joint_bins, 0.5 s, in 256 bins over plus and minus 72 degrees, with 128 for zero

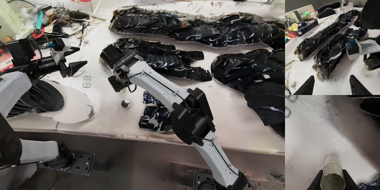R joints 53 141 129 -58 1 10, 338 145 75, 21 26 -94, 69 -72 -4, 34. L joints 23 82 48 -8 62 51, 366 293 207, 67 -68 -30, -75 -63 -22, 61. Camera -7 -20 750, 41 9 -91, 16 -99 -2

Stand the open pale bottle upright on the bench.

128 128 125 131 128 128 0 128 128 127 129 128 127 168
